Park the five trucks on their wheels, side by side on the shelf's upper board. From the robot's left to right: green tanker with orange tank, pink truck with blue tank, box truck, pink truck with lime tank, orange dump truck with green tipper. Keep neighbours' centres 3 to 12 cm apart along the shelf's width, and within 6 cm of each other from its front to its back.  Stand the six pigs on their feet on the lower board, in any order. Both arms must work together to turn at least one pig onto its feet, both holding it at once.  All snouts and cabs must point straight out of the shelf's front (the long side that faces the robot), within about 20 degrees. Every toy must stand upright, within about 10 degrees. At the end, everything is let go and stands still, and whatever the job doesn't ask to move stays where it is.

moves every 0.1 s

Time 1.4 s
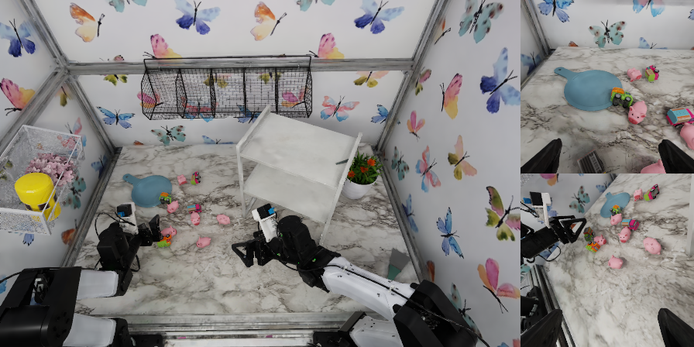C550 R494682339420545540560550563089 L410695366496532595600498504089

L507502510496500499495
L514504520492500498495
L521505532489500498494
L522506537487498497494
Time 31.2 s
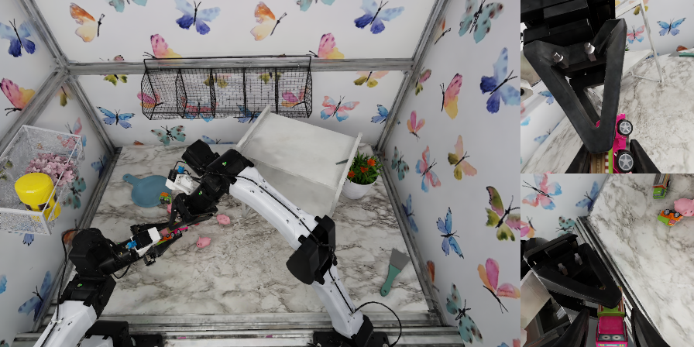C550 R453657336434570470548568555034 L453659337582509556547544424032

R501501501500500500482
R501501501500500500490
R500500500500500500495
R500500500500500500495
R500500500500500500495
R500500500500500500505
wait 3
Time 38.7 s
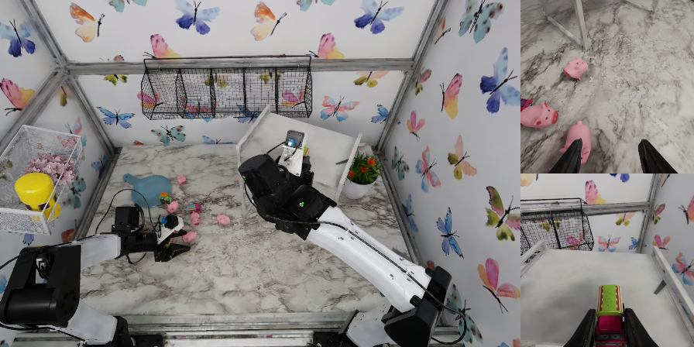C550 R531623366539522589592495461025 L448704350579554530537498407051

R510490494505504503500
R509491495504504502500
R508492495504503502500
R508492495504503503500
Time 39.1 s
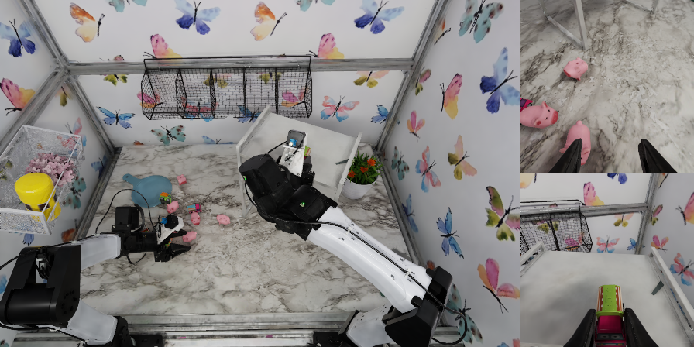C550 R531622365540521589592495460025 L448704350579554530537498407051

R508492495504503503500
R508492495504503503500
R507492495504503503500
R508492495504503503500
R507492495504503503500
R507492495504503503500 L500500501499499505500
R508492495504503503500 L501501503497498511500
R507492495504503503500 L501501505496497518500
R507492495504503503500 L499503507495494523500
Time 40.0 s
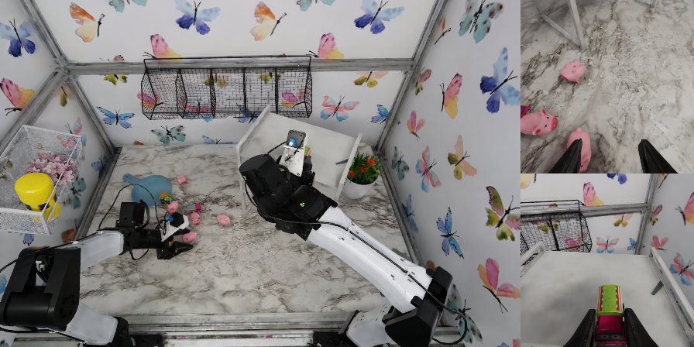C550 R531622365540521589591495460025 L450703351576558528535499406051

R507492496504503503500 L495506506493492526500
R507492496504503503500 L492510505492490528500
R507493496504503503500 L490511505491489529500
R507492495504503503500 L489510506491488530500
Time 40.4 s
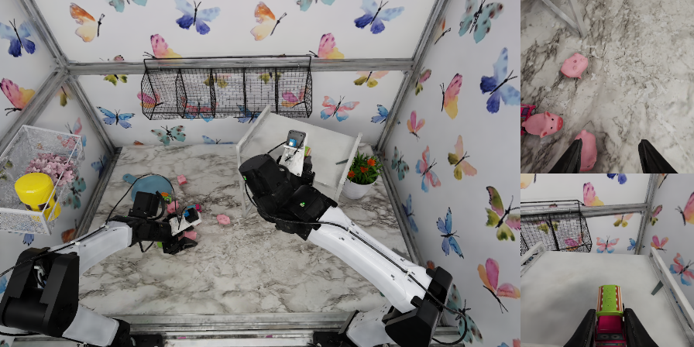C550 R531622365540521589591495460025 L453702354558577527536505407051

R507492495504503503500 L488510506491488530500
R507492495504503503500 L486513505491488531500
R507493496504503503500 L484516503490487531500
R507493496504503503500 L483516502491487532500
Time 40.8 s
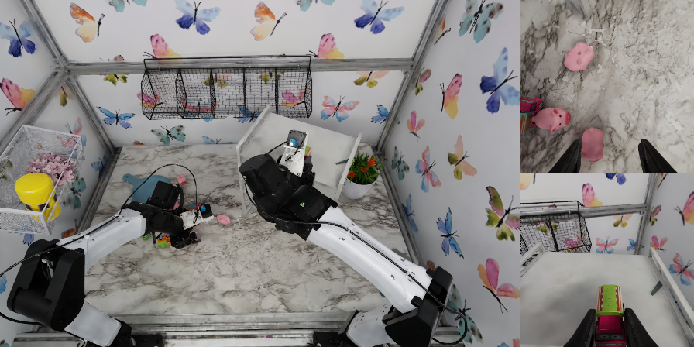C550 R532622365541521589591496459025 L455703356536590524539509408051

R506493496503502502500 L483513503492488532500
R505494496503502502500 L483510504492488532500
R505495497503502502500 L483509504493488532500
R505495497503502502500 L482508503493488532500
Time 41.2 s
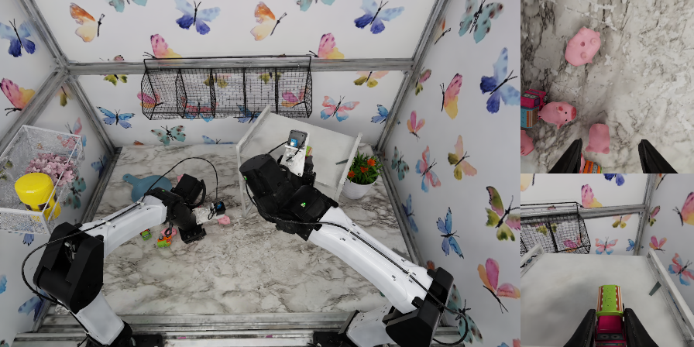C550 R532621365541520589591496459025 L456704359511597520541514410051

R505495497503501502500 L481508501493489532500
R505495497503501502500 L480507500493489533500
R504496497502501502500 L480506500494490531500
R504497498 L480504499495491529500
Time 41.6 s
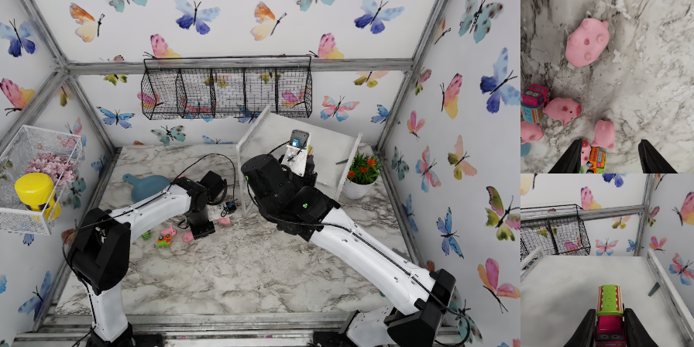C550 R532621365541520589591498459025 L458705361487598514541518411051

R503498498 L479503496496492522500
R503498498 L479502495498494516500
R503498498 L480501495499495512500
R503498498 L483501497500496510500
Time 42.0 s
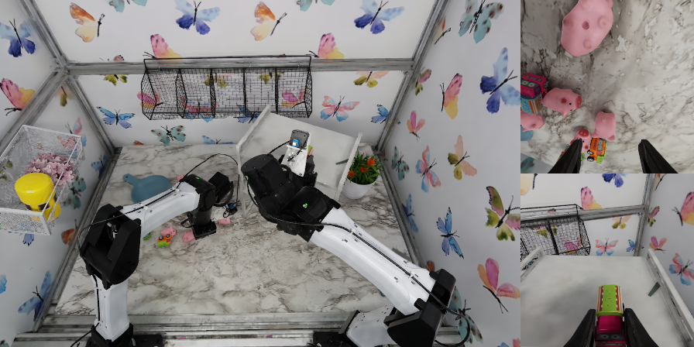C550 R532621365541520589591498459025 L456705361477597511543520412051

R503498498 L486502498500497508500
R503498498 L487502499500497507500
R503498498 L488502500500498507500
R503498498 L488502499500498507500
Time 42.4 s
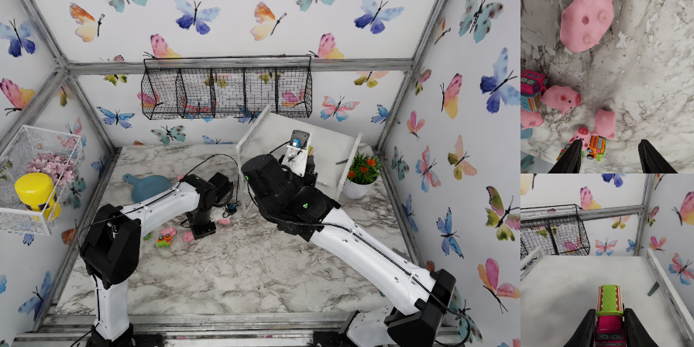C550 R533621365541520589591498458025 L455705360477597510543520412051

R502498499 L488502500500498507500
L488502500500498507500
L488502500500498507500
L488502500501498507500
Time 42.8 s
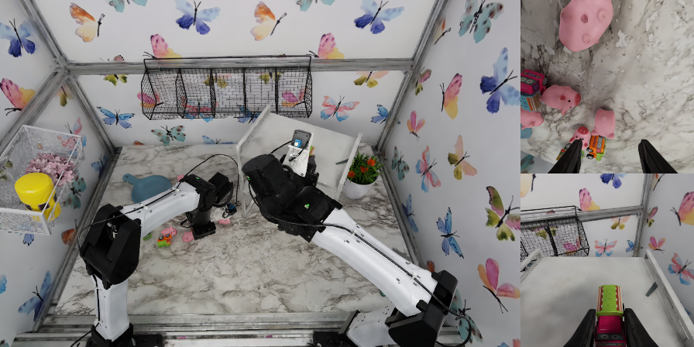C550 R533620364541519589591499458025 L455705360476597510543520412051

L488502500501498507500
L490502500500498506500
L491503499500498505500
L491503499500498505500
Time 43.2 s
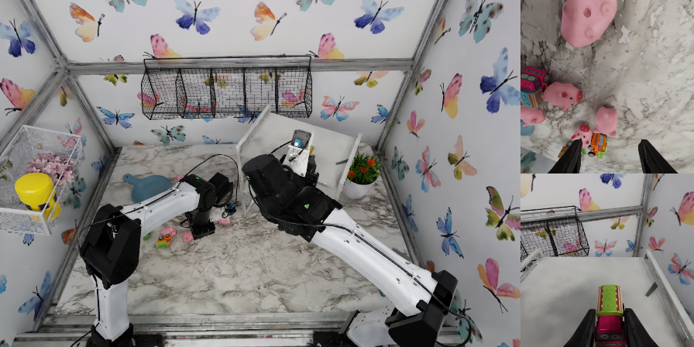C550 R533620364541519589591499458025 L454705360474596511543521412051

L492503500500498505500
L492503500500498505500
L492503500500498505500
L492503500500498505500
L492503500500498504500
L493503500500498504500
L493503500500498504500
L493503500500499504500
L493503500500498504500
R504504508 L487513501500500505500
R508507515500501500500 L482523503500501505500
R506508514 L483523502500501506500
R502512514 L482526503499501505500
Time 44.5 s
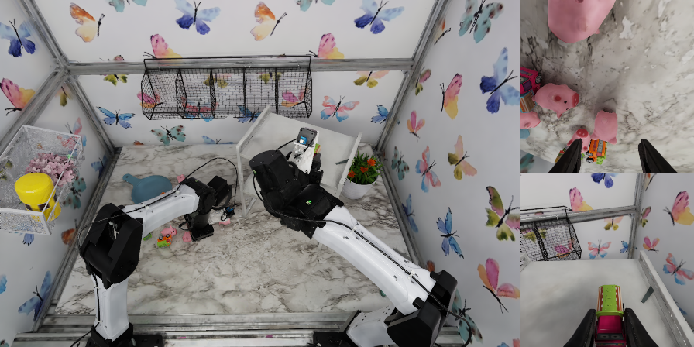C550 R537622368546519587588499453025 L452709360474596511542521412051

R498514513499497501500 L485524505500501505500
R498516512499496501500 L486524503500501504500
R498514510499496501500 L486522502500500505500
R496513508499496501500 L487518502500500504500
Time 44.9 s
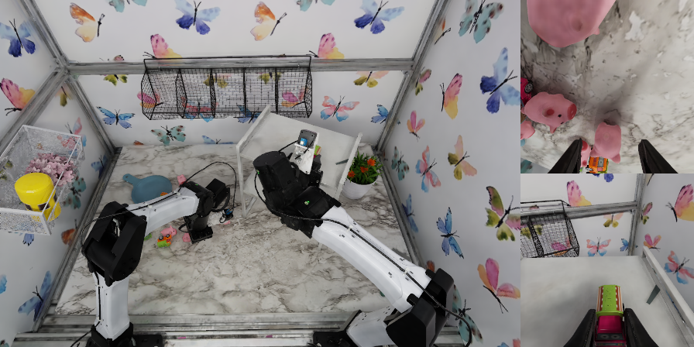C550 R538626370546520586588498453025 L451713361474596511542522412051

R495511506500496501500 L487515502500500504500
R496509505500496502500 L487514500500500505500
R496507504500496501500 L488513499499500505500
R496506503500496501500 L488511498499500505500
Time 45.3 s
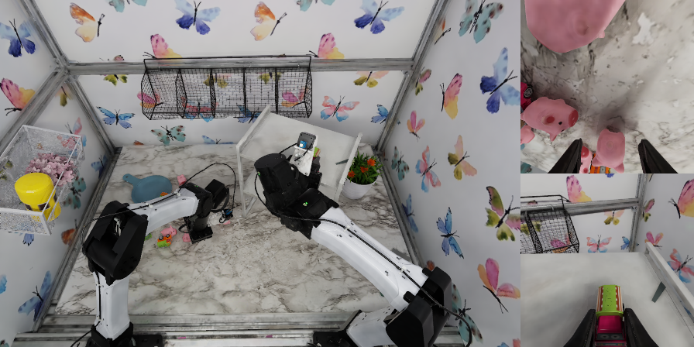C550 R538629372546520586588498453025 L451715362474596512542522412051

R496507502500496501500 L489510498499500505500
R496509501500496501500 L488509497499500505500
R496506500500496501500 L488508497498500505500
R496505500499496501500 L488508496498500505500
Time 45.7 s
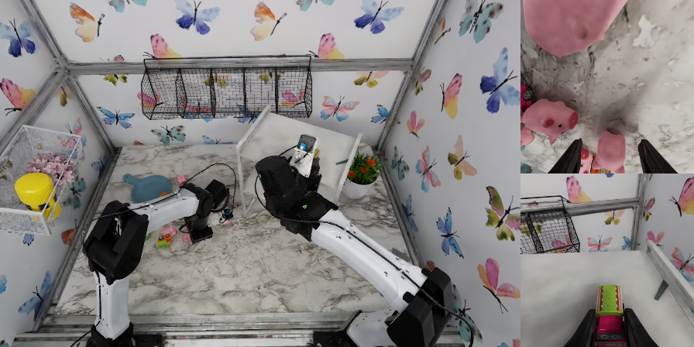C550 R538630372546519587588500453025 L451715362474596512541523412051

R496505501498496500500 L488508496498500505500
R496505501498496500500 L488508497498499505500
R496505501498496500500 L488508497498499505500
R496505501498496500500 L488508496498499505500
R496505501498496500500 L488508496498499505500
R496505501498496500500 L488507497499499505500
R496505500498497499500 L488507497499499505500
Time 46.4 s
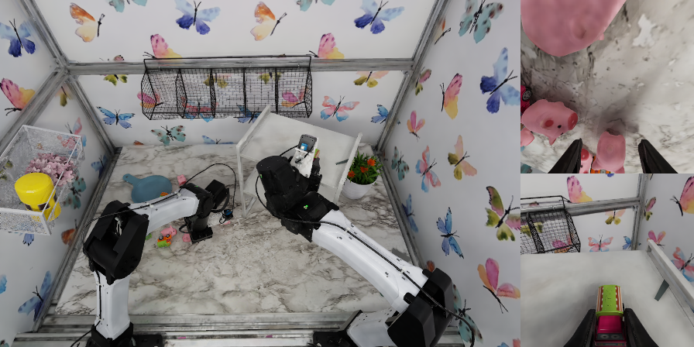C550 R538630372545519587589501454025 L451715362474596512541522412051

R496505500498497499500 L488507497499499505500
R496505501498498499500 L488507497499500505500
R496505501 L488507497499500505500
R496504501 L490506497499499504500
